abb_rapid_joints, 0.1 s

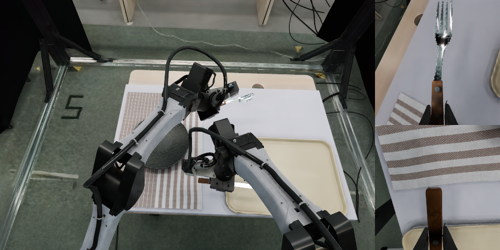R joints 21 96 67 -60 -8 -63, 267 -102 72, -2 15 -99, 99 -10 -4, 15. L joints -28 137 123 -38 17 39, 517 -104 114, 40 -54 -74, -90 -36 -23, 14. Camera 58 -16 798, 48 1 -88, 4 -100 1
T_ROB_R: MoveAbsJ [20.8,95.7,66.9,-59.9,-7.8,-62.6], vmax, fine, tool0;
T_ROB_R: g_MoveTo 15.0;
T_ROB_L: MoveAbsJ [-28.4,136.9,123.2,-37.5,16.8,38.9], vmax, fine, tool0;
T_ROB_L: g_MoveTo 14.0;

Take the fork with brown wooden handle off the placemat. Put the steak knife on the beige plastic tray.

T_ROB_R: MoveAbsJ [5.3,89.8,63.6,-62.2,-11.2,-80.7], vmax, fine, tool0;
T_ROB_R: g_MoveTo 8.6;
T_ROB_L: MoveAbsJ [-32.8,146.7,133.8,-38.7,9.5,28.0], vmax, fine, tool0;
T_ROB_L: g_MoveTo 7.4;
